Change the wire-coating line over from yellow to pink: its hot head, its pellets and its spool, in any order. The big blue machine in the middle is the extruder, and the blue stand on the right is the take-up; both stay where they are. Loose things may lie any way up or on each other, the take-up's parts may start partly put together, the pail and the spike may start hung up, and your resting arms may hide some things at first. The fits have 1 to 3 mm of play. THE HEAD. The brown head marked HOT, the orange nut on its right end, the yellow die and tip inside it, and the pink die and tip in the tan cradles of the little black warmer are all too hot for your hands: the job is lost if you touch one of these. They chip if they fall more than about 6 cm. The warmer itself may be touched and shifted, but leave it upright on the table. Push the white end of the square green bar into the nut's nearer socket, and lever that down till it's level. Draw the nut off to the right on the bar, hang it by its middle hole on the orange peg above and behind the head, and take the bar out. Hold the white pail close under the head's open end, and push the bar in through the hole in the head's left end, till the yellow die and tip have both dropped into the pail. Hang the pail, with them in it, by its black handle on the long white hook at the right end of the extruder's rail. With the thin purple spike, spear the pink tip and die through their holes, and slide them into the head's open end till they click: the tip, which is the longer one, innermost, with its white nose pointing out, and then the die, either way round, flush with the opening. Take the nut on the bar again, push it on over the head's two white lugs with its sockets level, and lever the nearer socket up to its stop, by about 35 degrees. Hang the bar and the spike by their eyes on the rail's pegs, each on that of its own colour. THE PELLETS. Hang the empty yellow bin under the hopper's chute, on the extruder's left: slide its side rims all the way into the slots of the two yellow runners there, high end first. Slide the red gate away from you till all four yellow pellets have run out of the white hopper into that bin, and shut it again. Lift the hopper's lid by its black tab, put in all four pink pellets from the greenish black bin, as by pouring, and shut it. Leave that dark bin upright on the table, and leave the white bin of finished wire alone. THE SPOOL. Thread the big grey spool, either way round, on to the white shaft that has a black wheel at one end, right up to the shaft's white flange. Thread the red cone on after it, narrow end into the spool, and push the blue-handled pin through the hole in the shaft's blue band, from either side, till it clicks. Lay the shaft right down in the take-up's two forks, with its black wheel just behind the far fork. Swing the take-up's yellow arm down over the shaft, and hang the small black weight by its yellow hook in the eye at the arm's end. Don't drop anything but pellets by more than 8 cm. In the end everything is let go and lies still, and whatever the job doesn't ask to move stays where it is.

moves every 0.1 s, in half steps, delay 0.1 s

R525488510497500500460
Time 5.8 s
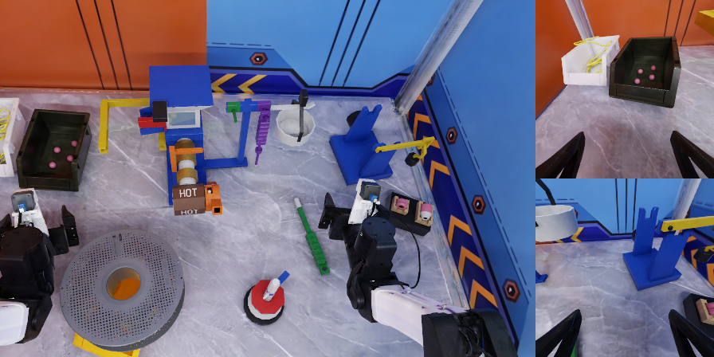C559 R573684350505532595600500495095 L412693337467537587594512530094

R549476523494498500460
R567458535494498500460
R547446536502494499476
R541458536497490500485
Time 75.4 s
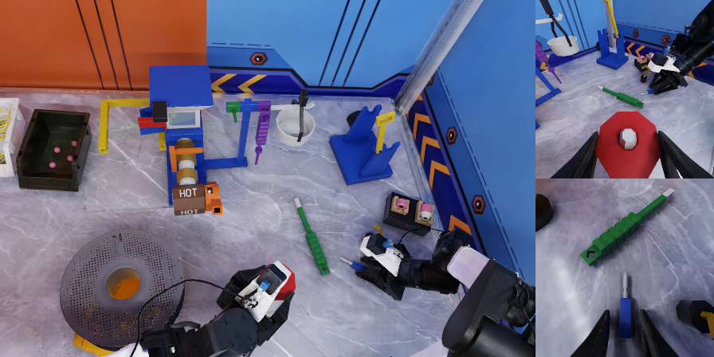C559 R582706317437571532546500589033 L530668298564536568573501432064

L489432496
L488450495
L488468495
L488486495
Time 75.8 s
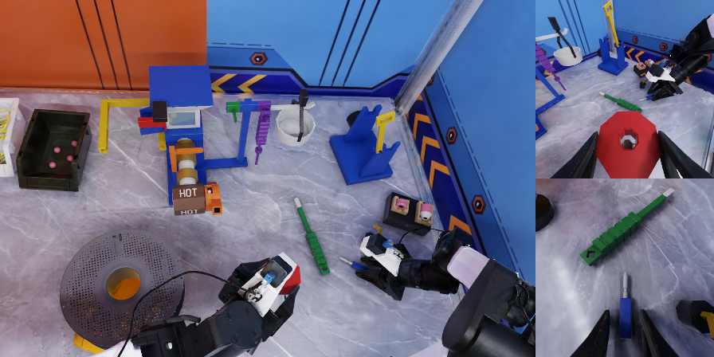C559 R582706317437571532546500589033 L530661298564536568573501432064

L488490495
L490486495
L490484495
L492482497
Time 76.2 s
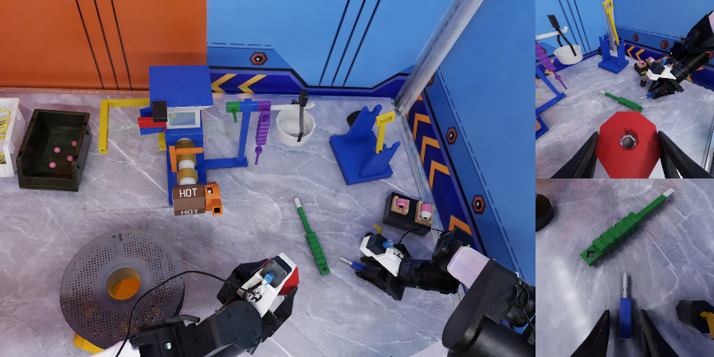C559 R582706317437571532546500589033 L530661298563538568573502432064

L495484497
L497490500
hold
hold
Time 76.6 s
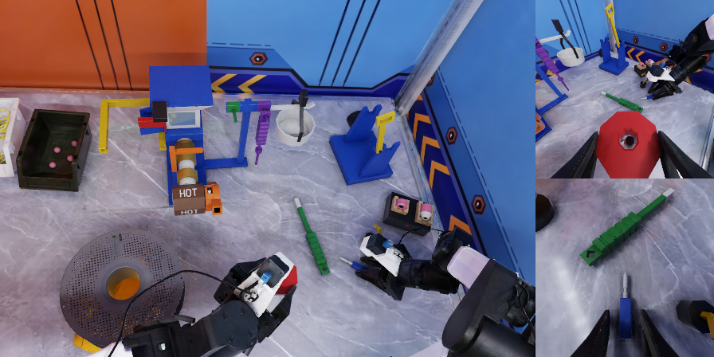C559 R582706317437571532546500589033 L529659298563537568573502432064

hold
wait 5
R520462496503500497500 L500470500
R540422492506500495500 L500438500
R537402484503498492540 L469438501494492500490
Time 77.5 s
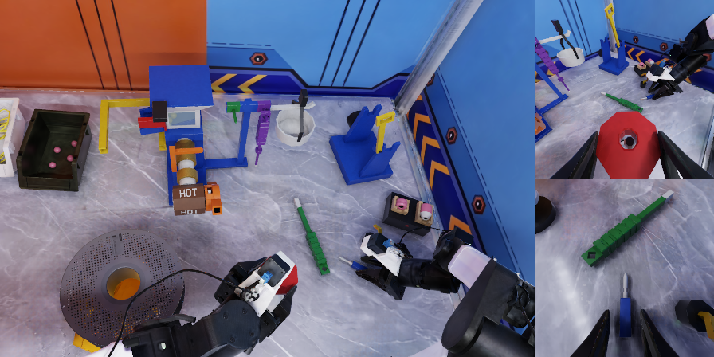C559 R585702318438571534546498589033 L529656298563537568573502432064

R521408469496496493540 L433458499490482501490
R495432454486494496540 L411492501487478506490
R473444447478494496522 L403518502484474512490
R461446449474496491512 L402538503482474516490
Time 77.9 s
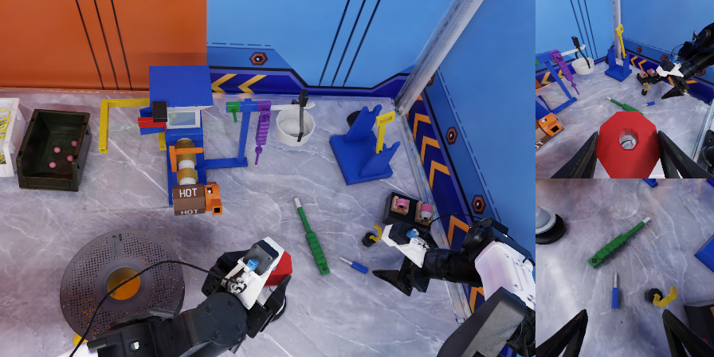C559 R587687316441572536546493589092 L521645298561536571577497436064

R452440454473496487500 L399548500482474519490
R466458464475498490500 L421550500485478516490
R468462467474504488500 L419544498485478516490
R466464466474506485500 L415538500485476516490
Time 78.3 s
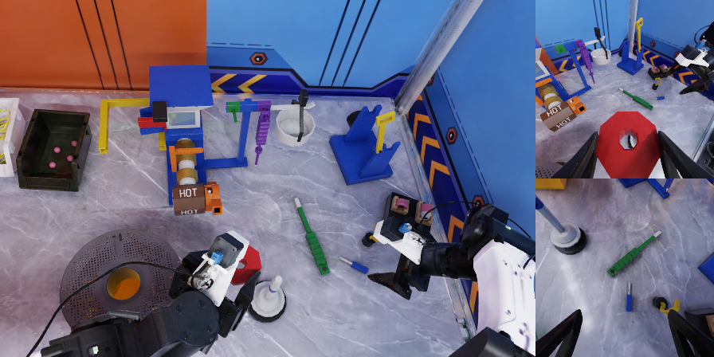C559 R580676313444577530542496591093 L510645297553542574582495443064

R457452469476506481500 L402532500483474514490
R458442470479508479500 L395520501485472513490
R462442472479510479500 L395514501484472512490
R465448472476512478500 L399512500484472512490
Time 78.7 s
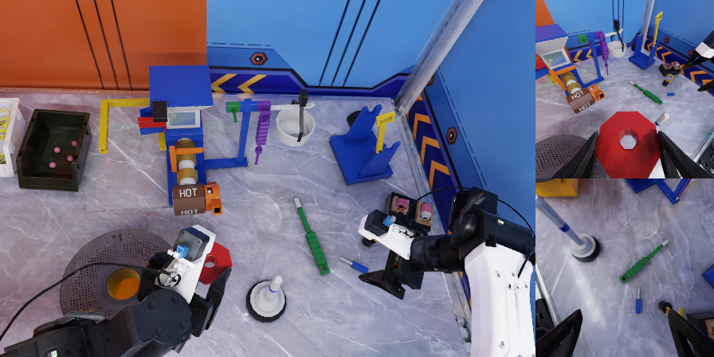C559 R570665309449583525540497592093 L496644297545548576588493453063

R468448472478514477500 L401510499484474512490
R471448475478516474500 L402508497484474512490
R475450477479516473500 L404510496482476510490
R466458485481516472500 L404514493481476511490
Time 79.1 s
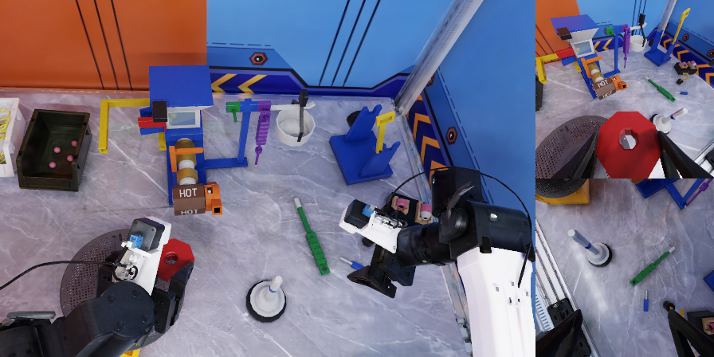C559 R561654306456588519539500592093 L482641298535553577593491464063

R459468493481514472500 L403518492479478513490
R459480501482514473500 L411520489479482513490
R457488511486516475500 L413520488479482513490
R451492516492516475500 L414520487479484513490
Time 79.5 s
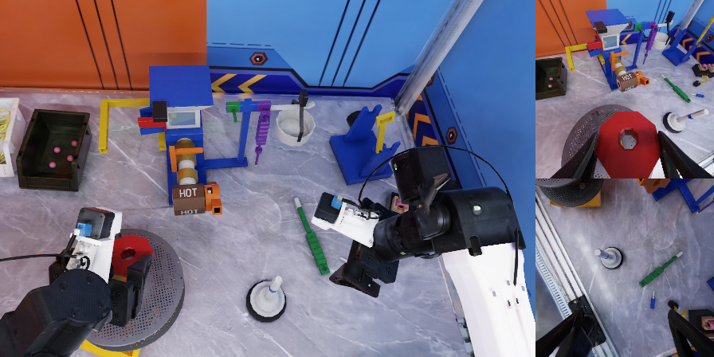C559 R550647303465593511538503592093 L467639298525558578597491476063

R445490519496516477500 L414518487479486516490
R440494525501514480500 L414518487478486514490
R437498531504514480500 L416518485478486514490
R432502535508514482500 L419520486478488514490
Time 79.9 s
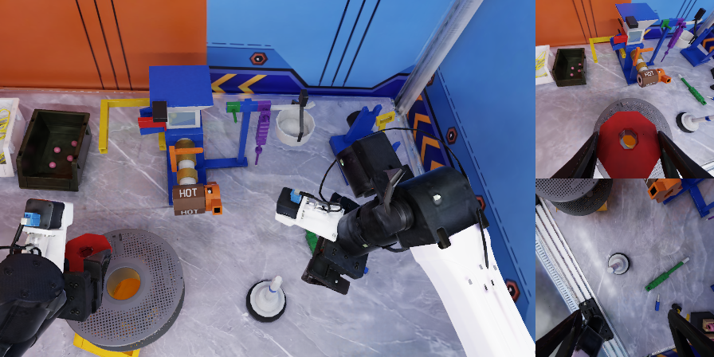C559 R538645302471595508538503593093 L453638298515563576599491488063

R428504539510512484500 L420520484476488512490
R426506543511512485500 L422518486476490512490
R423506546512512490500 L426514485475492511490
R420510545512510490500 L429518488475492511490
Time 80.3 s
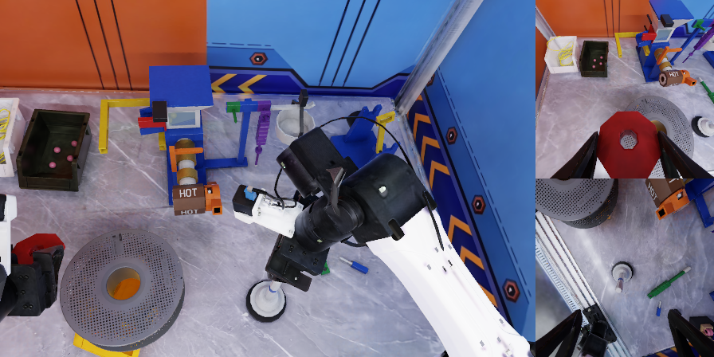C559 R524644303477597508537501593093 L437636297503567574600493502063

R416512544513510491500 L428522491472494511490
R419514544513508491500 L434526494471496509490
R418518542512508492500 L434522494471496506490
R418520542513508494500 L437516491474498504490
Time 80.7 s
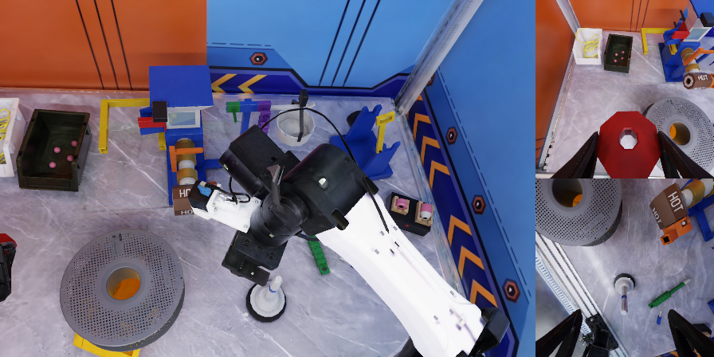C559 R511646305479597509537499593093 L423635296492573568599497515063

R418522539513506494500 L438512490477498504490
R417528535510506496500 L468514493481504503490
R415532534508508501500 L496520495484510500490
R414536532507508502500 L511522498487512498490
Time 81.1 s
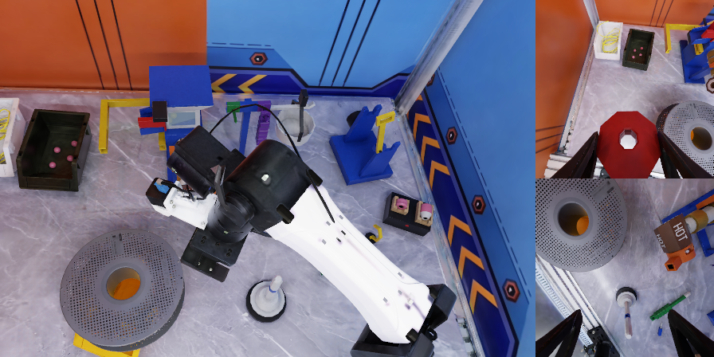C559 R497649307480597510537498593093 L414634295486576563598500521063

R435530532508508503500 L510520499489510496490
R433534529508508506500 L508520501490506498490
R430540526507508508500 L507518502490506498490
R420546524506508510500 L504516502492502499490
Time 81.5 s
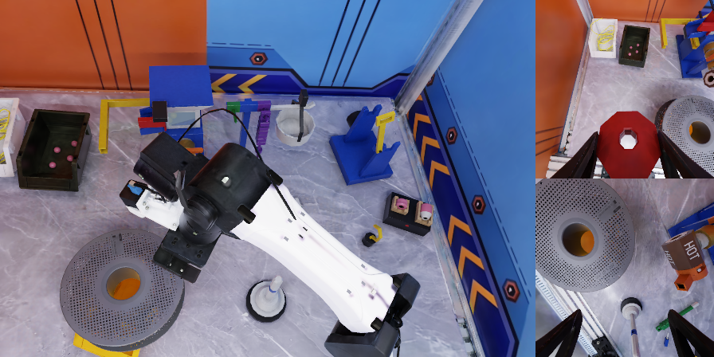C559 R489653307479597509539500592093 L415634294489577562598500517063

R429542525505506509500 L501514502493502498490
R434536525508506509500 L500508500
R443530528508506509500 L499506498
R444528527509506508500 L502504499
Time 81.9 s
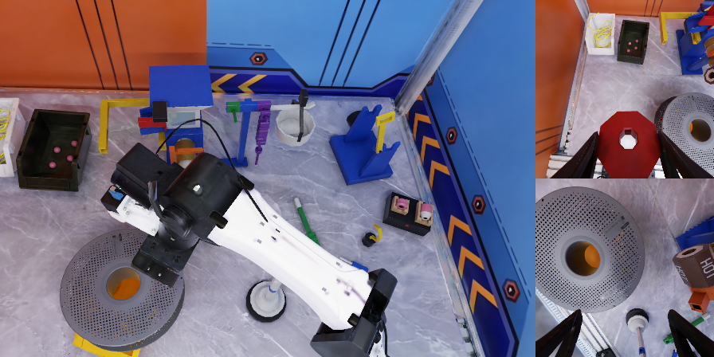C559 R481658307477597508540501591093 L415636295490579560599500516063

R447526527509506508500
R453524525508506506500
R458520525508504506500
R460518527508504506500
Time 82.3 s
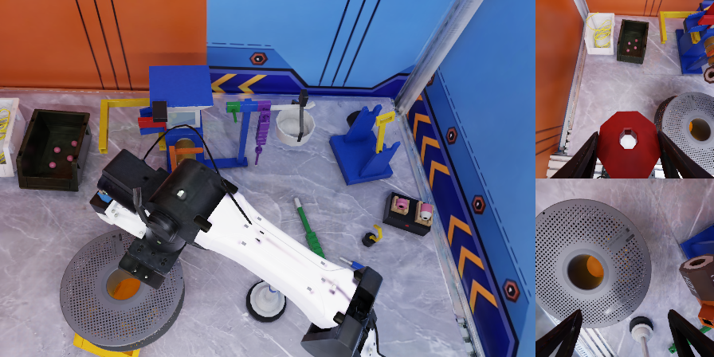C559 R477661307476597509542502591093 L415636295490579560599500516063

R461520526508504506500
R461520526508504506500
R464520523508502506500
R470516523510502505500
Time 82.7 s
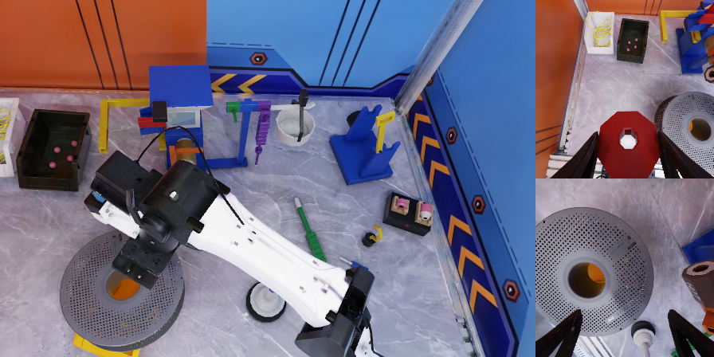C559 R475662307475597509542503591093 L415636295490580560599500516063

R473514524508502503500
R477514522508502503500
R478514524508502503500
R481514521507502502500
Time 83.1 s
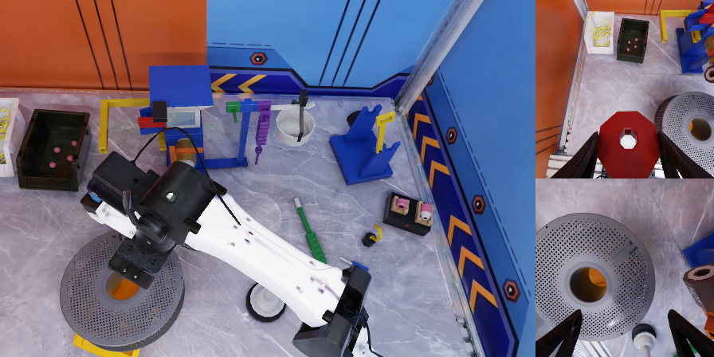C559 R473662307474596509542503591093 L415636295490580560599500516063

R481514521507502502500
R484514522507502502500
R489508518507502502500
R495500512506502500500
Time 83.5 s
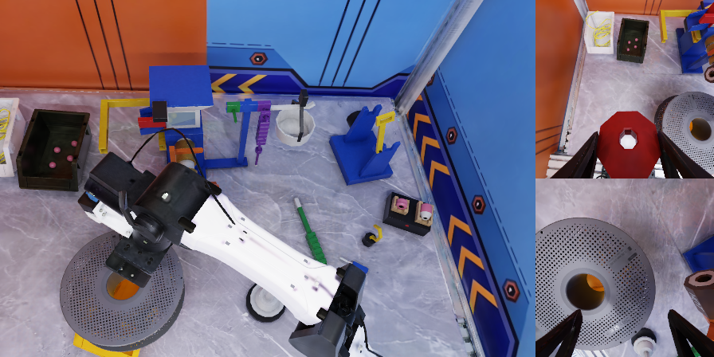C559 R471664309473596511542502591093 L415636295490580560599500516063

R501500507
hold
hold
hold
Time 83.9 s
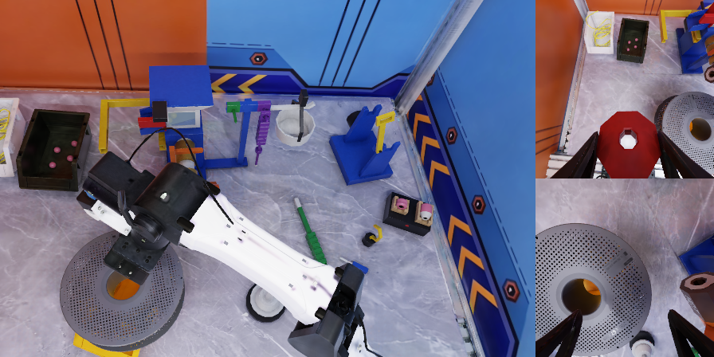C559 R471664310474596512543500590093 L415636295490580560599500516063

hold
R507512502498502501500
R514528504496504501500
R510540502
R501524502498502507500
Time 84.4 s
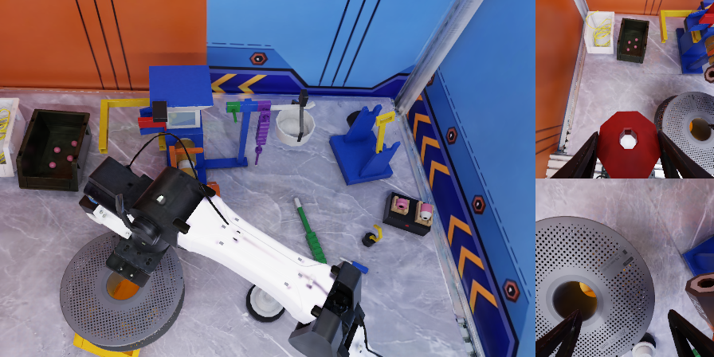C559 R472672310479597510543500590093 L415636295490580560599500516063

R491500505502500514500
R493484504502500514500
R494480502502500514500
R497482500502500511500
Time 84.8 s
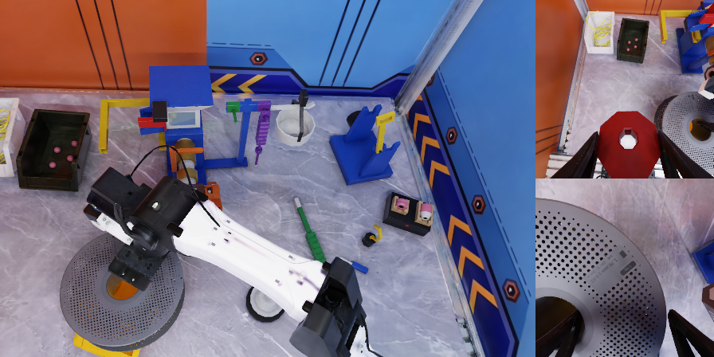C559 R470676311477597510544501590093 L415636295490580560599500516063

R499488498501500510500
R499488498499500508500
R497488497499500508500
R499492496499500508500
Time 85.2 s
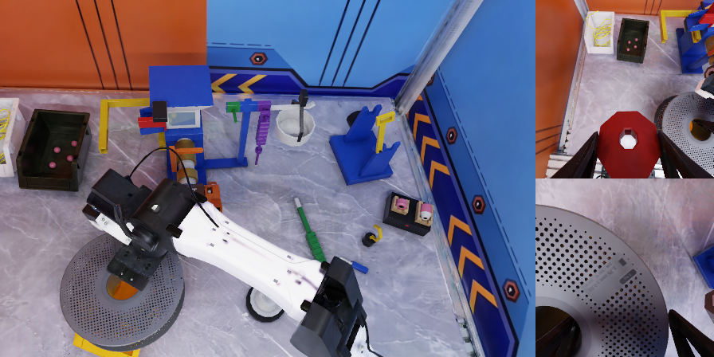C559 R469677311475596511544501590093 L415636295490580560599500516063

R500492494498500507500
R503488495
R502480493498498507500
R502480493500498506500
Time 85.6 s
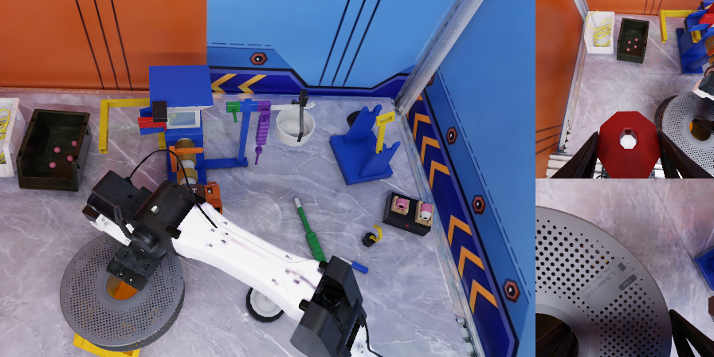C559 R469679311475596511544501590093 L415636295490580560599500516063

R503480495
R503480495
R503482495
R503484495
R503488497
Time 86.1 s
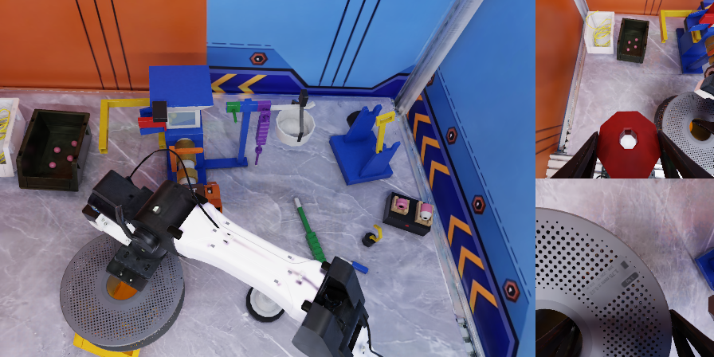C559 R469677310474596511544502590093 L415636295490580560599500516063

R502496499
hold
R503504500
hold
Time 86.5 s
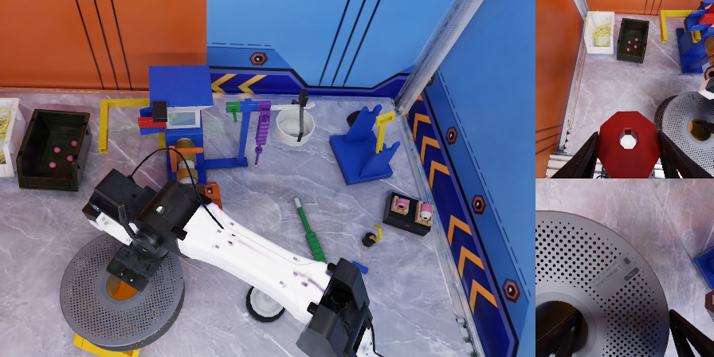C559 R469676310473596511543502590093 L415636295490580560599500516063

hold
hold
R501502502500500500468
R501502502500500500468
R501500502500500500482
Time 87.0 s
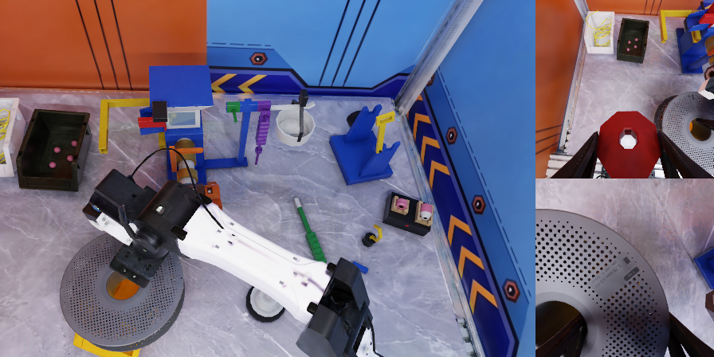C559 R469676310473596510543503590075 L415636295490580560599500516063

R501502502500500500486
R501500502500500500486
R500502500500500500486
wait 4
R501476502497500497490
R501450502496500493490
R527410501499500496490
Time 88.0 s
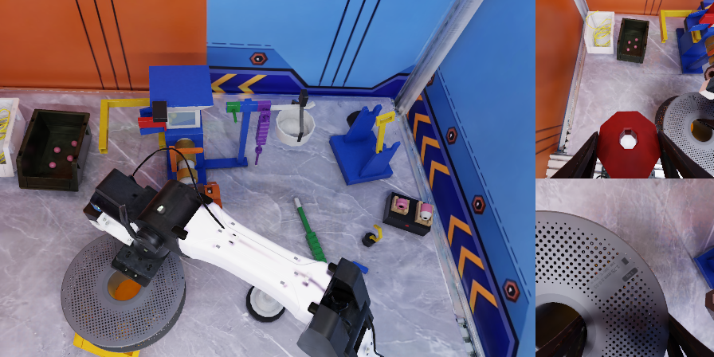C559 R470673310474596510543503590076 L415636295490580560599500516064

R551388498501498502490
R587418488496500493490
R600432485495500491490
R591436482495500494490
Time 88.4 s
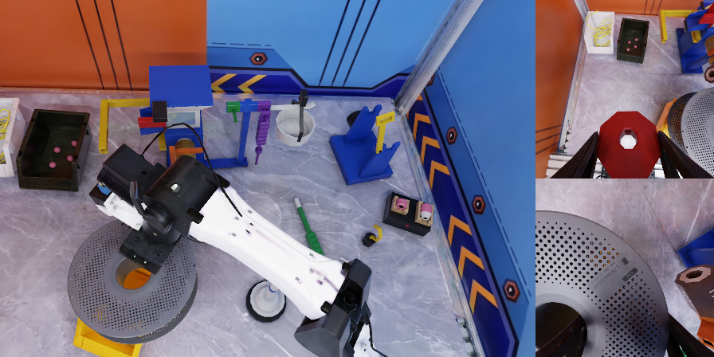C559 R481661312477597510544501590076 L415636295490580560599500516064

R585442479495500497490
R581448480
R576454481493500498490
R579454482
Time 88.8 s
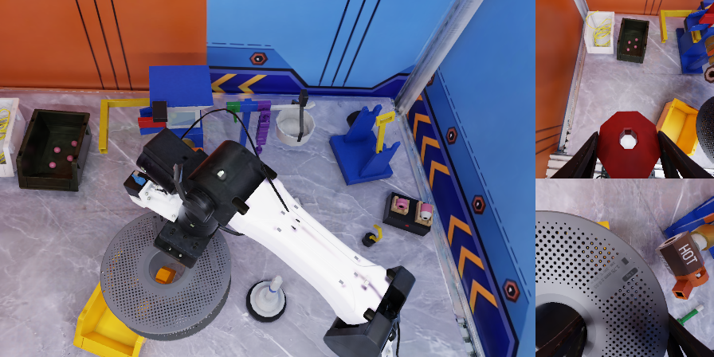C559 R493655312479597510545501589076 L415636295490580560599500516064

R578452483
R577456479
R578460480497498503490
R580466479
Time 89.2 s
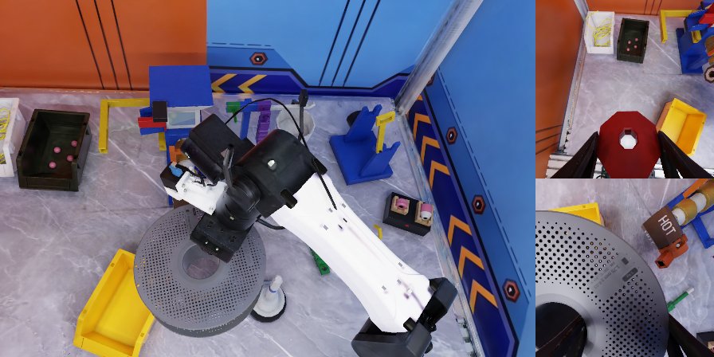C559 R506648312479597511547500588076 L415636295490580560599500516064

R577472479
R578476483497498505490
R576480484498496507490
R572482485498496507490
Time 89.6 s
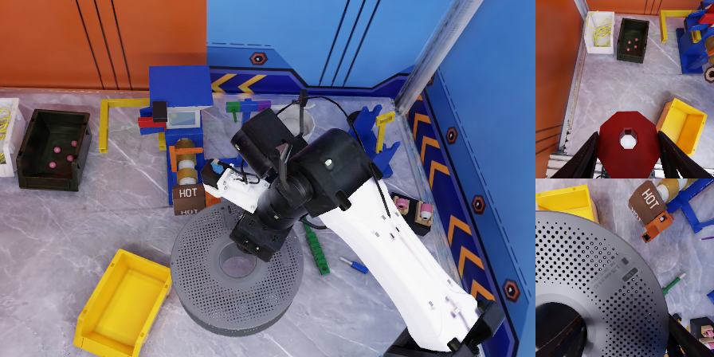C559 R521645311480597511549500587076 L415636295490580560599500516064

R562484489502496509490
R549488489502494509490
R539494490499494508490
R526492496499494508490
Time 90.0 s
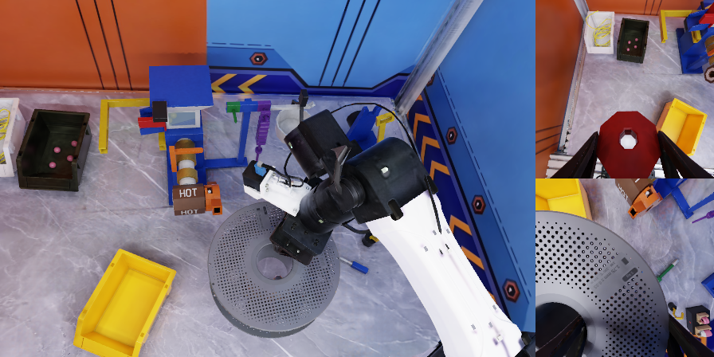C559 R533643310478597514550499587076 L415636295490580560599500516064

R516494497499494508490
R502504496499494508490
R493510495499496508490
R486512496499496508490
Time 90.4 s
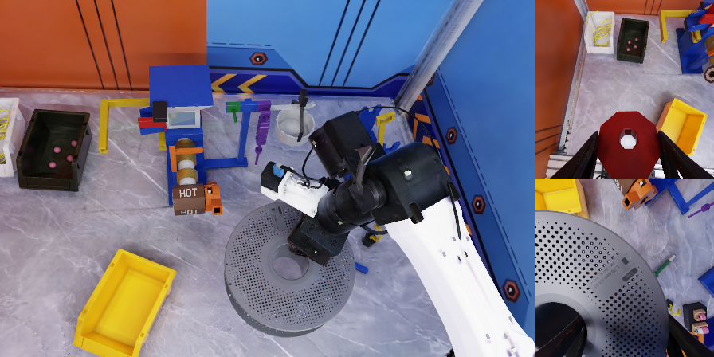C559 R537645310478596514549498587076 L415636295490580560599500516064

R483510502499498508490
R483510504499500508490
R484510503499500508490
R486504502499500508490
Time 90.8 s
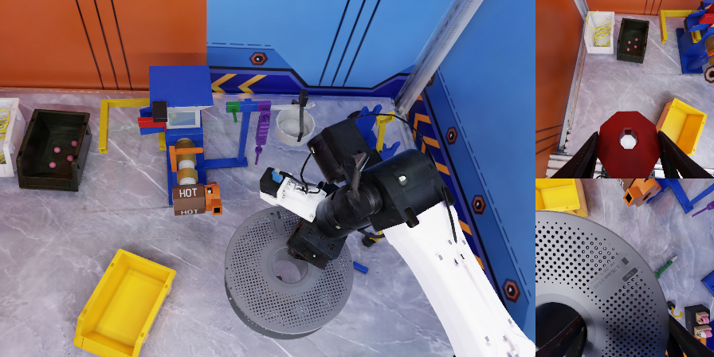C559 R536648310478596514548498588076 L415636295490580560599500516064

R486496499499500508490
R486492499499500508490
R486492499499500508490
R487494498498500507490
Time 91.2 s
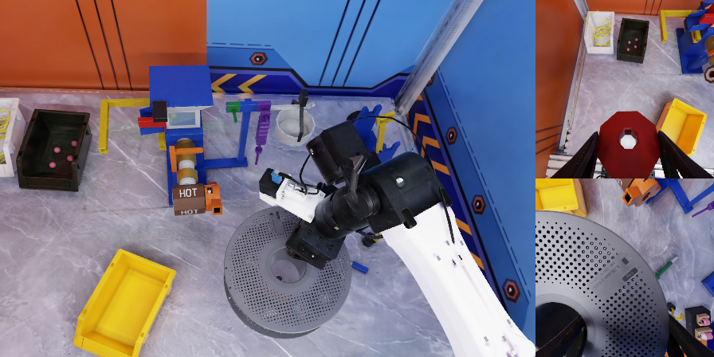C559 R536648311477596515548498588076 L415636295490580560599500516064

R486494496498500507490
R489494496498500507490
R490494498
R493496498
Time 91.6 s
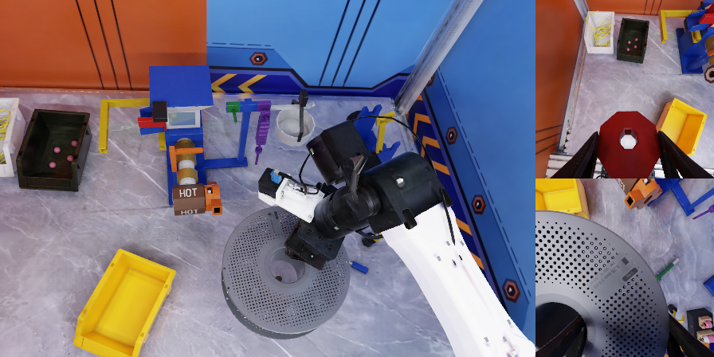C559 R535648310475596514548500588076 L415636295490580560599500516064

R496496501
R498496501
hold
hold
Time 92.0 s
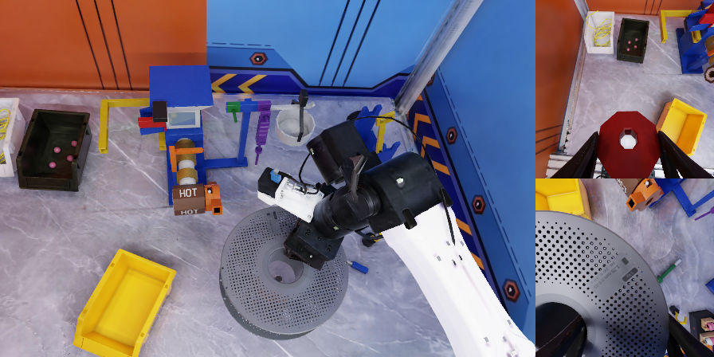C559 R535648310474596514548501588076 L415636295490580560599500516064

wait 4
R497508500500498500490
R493522498499498498490
R495536497
R496548495
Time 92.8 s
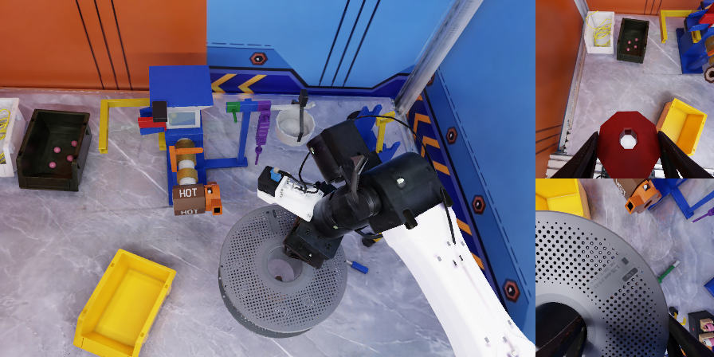C559 R534649311473595515548500588076 L415636295490580560599500516064

R499556496
R499554498
R498540501
R498536501
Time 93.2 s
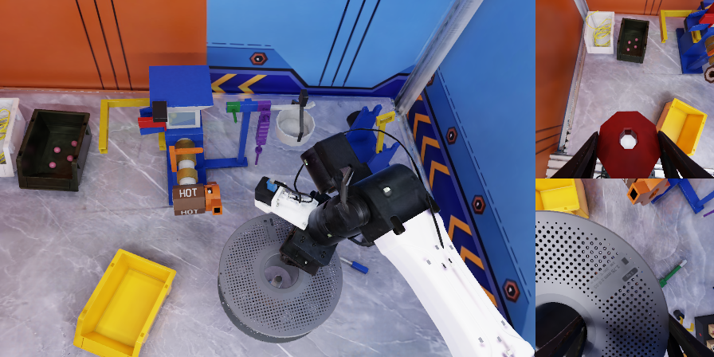C559 R534656310474596513548501588076 L415636295490580560599500516064

R498534501
R500540497
R502532496
R500528497
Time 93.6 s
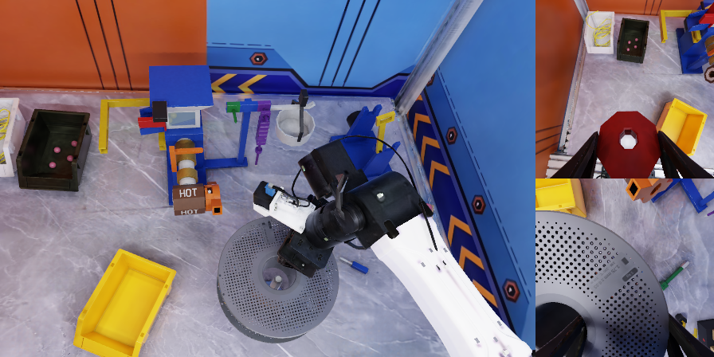C559 R534659311474595514548501588076 L415636295490580560599500516064

R500528497
R502532496
R502534493
R502532493
